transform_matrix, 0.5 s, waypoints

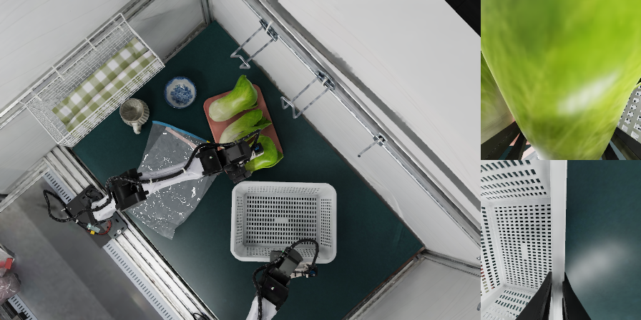R 379 -236 102, 31 -3 -95, -68 -71 -20, 14. L 494 95 57, 32 -28 -90, -32 -93 17, 83. Camera 420 9 1398, 6 8 -100, 74 -67 -1
right matrix: 0.664 -0.678 0.314 0.379 -0.707 -0.707 -0.033 -0.236 0.244 -0.200 -0.949 0.102; gripper: 0.014
left matrix: 0.891 -0.317 0.325 0.494 -0.232 -0.933 -0.275 0.095 0.390 0.170 -0.905 0.057; gripper: 0.083

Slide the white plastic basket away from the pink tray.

right matrix: 0.673 -0.678 0.294 0.376 -0.703 -0.710 -0.028 -0.236 0.228 -0.188 -0.955 0.100; gripper: 0.000
left matrix: 0.879 -0.322 0.351 0.509 -0.233 -0.933 -0.272 0.097 0.415 0.158 -0.896 0.046; gripper: 0.043
